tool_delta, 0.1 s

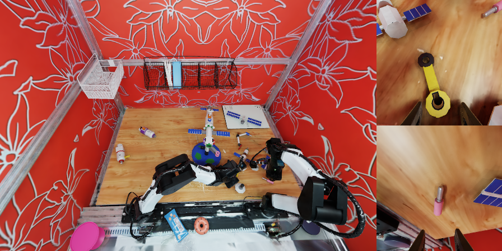R 455 799 311, 24 97 -10, 40 0 91, 37. L 264 850 329, 62 73 28, 42 -1 -91, 47. Camera 863, 0 77 64, 100 -1 0

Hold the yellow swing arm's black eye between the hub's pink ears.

R500500500500500500499 L512497501500503500501
